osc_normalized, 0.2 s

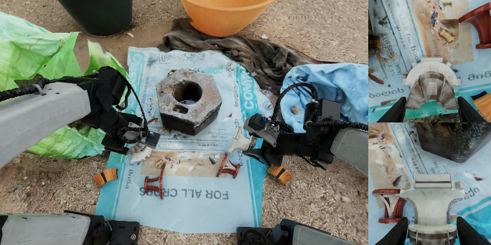R 256 -182 68, 29 62 -73, 91 -41 1, 63. L 248 173 69, -3 -18 -98, -97 25 -2, 66. Camera 53 -2 571, 47 4 -88, 4 -100 -2

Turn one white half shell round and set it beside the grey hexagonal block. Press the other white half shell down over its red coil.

[0.003, 0.001, 0.002, -0.001, 0.002, 0.007, -0.25, -0.001, 0.000, 0.002, -0.003, -0.001, -0.004, -0.30]
